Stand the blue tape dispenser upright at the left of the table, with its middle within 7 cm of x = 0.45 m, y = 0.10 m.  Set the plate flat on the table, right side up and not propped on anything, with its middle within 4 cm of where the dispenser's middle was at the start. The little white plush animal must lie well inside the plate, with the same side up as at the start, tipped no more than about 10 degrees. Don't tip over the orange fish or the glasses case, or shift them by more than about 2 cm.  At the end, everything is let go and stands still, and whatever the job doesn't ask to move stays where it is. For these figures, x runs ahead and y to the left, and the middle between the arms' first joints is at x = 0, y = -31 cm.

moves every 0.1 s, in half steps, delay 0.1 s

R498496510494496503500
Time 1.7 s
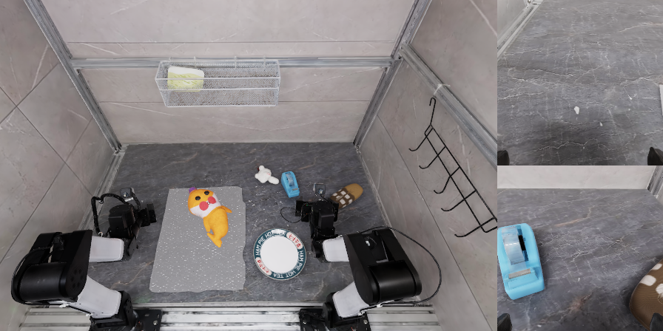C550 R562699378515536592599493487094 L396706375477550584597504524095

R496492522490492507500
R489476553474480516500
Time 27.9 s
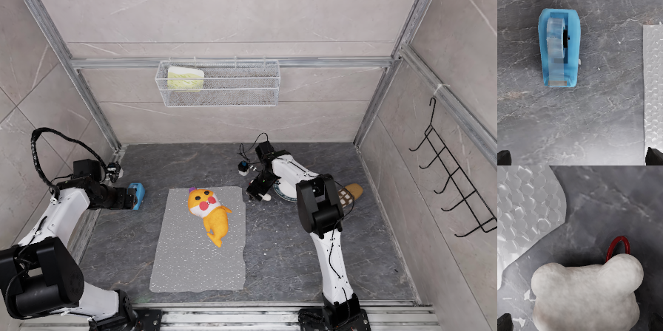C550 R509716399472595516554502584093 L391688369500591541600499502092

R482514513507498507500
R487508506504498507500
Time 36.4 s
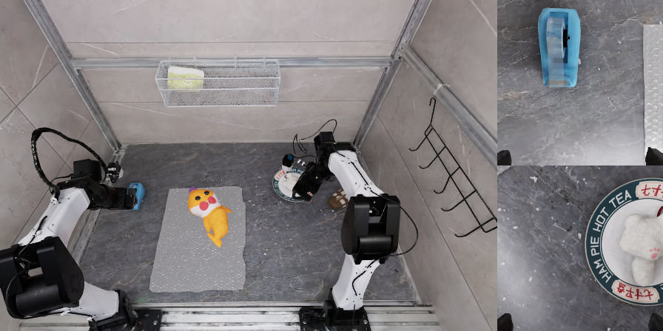C550 R546687382467593517551502586093 L391688369500591541600499502092

R510504505
R510504505
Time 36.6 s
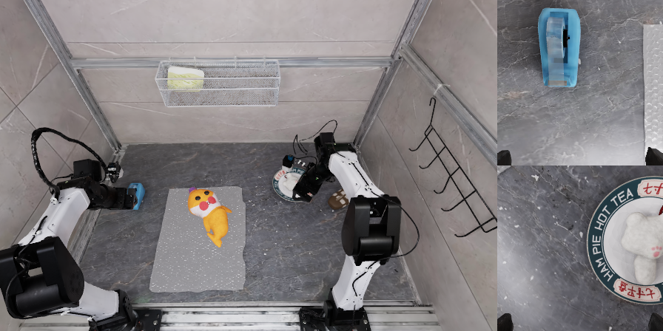C550 R546687382467593517552502586093 L391688369500591541600499502092

R510504505
R510504505
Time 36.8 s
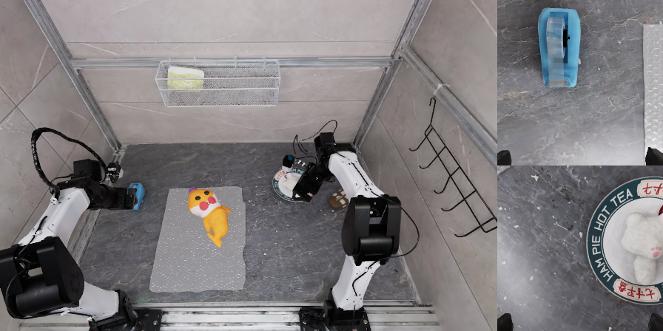C550 R546687382467593518552502586093 L391688369500591541600499502092

R510502505
R507502505
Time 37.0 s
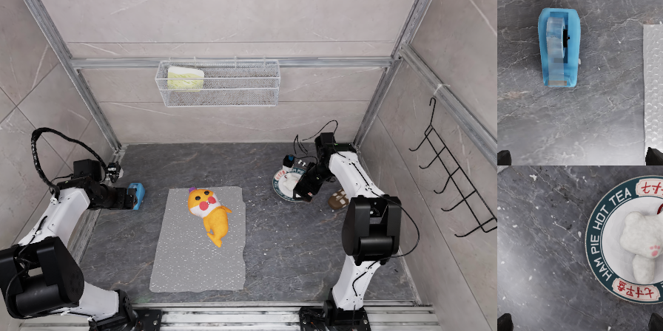C550 R547687382468593518552502585093 L391688369500591541600499502092

R504502502
hold
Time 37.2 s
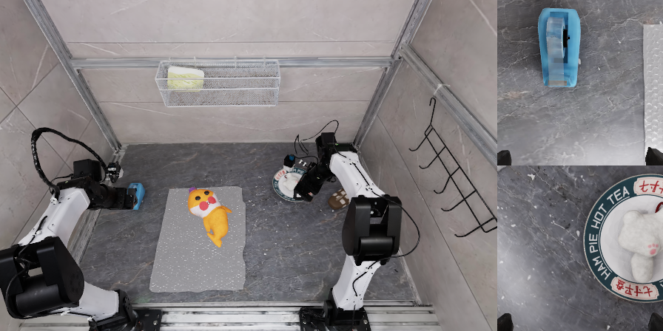C550 R547687382468593518552502585093 L391688369500591541600499502092

hold
hold
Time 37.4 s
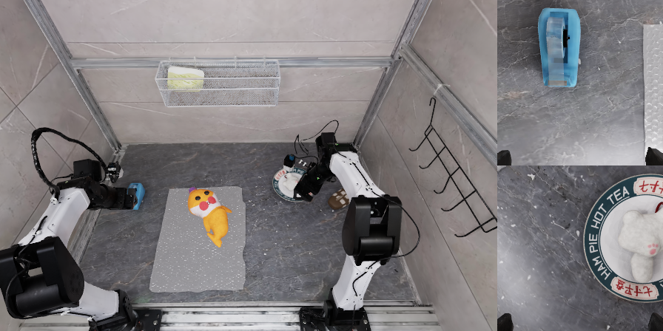C550 R547687382468593518552502585093 L391688369500591541600499502092

hold
hold
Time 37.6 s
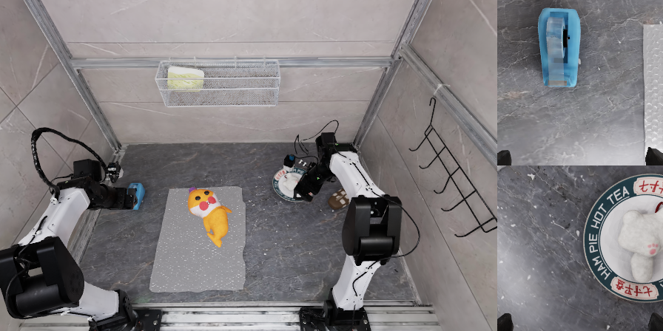C550 R547687382468593518552501585093 L391688369500591541600499502092

hold
hold
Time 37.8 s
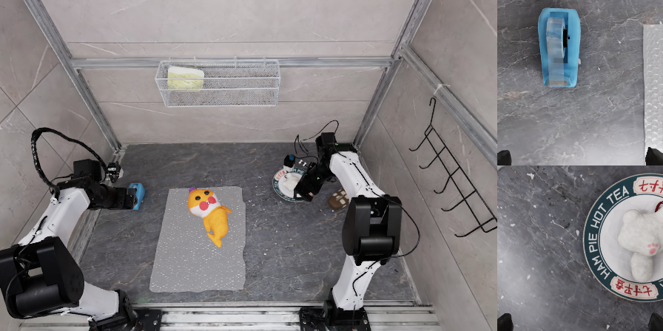C550 R547687382468593518552501585093 L391688369500591541600499502092

hold
hold
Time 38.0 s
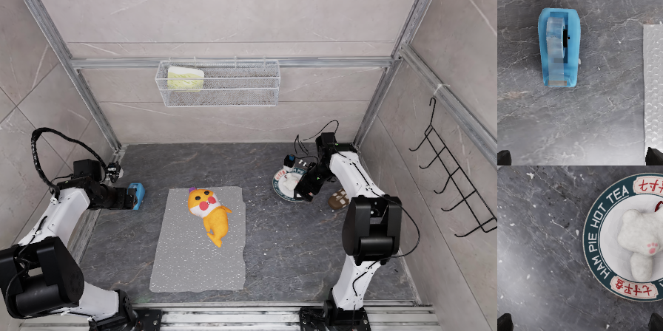C550 R547687382468593518552501585093 L391688369500591541600499502092

hold
hold
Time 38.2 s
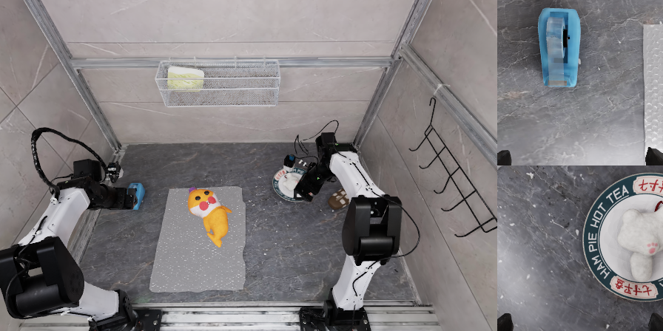C550 R548687382468593518552501585093 L391688369500591541600499502092

hold
hold
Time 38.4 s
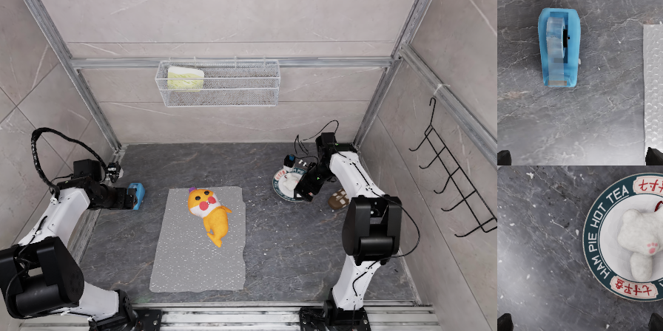C550 R548687382468593518552501585093 L391688369500591541600499502092

done
